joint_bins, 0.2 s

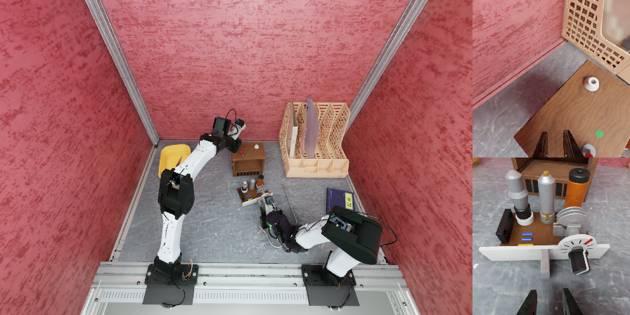R joints 55 96 19 42 30 18, 267 -75 40, 82 29 -49, 34 -94 2, 24. L joints -21 124 114 -32 14 13, 539 49 203, 58 -49 -65, -65 -76 0, 17. Camera -119 63 891, 63 -1 -77, 0 -100 1

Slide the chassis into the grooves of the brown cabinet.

128 128 128 128 128 128 64 128 128 128 128 128 128 44
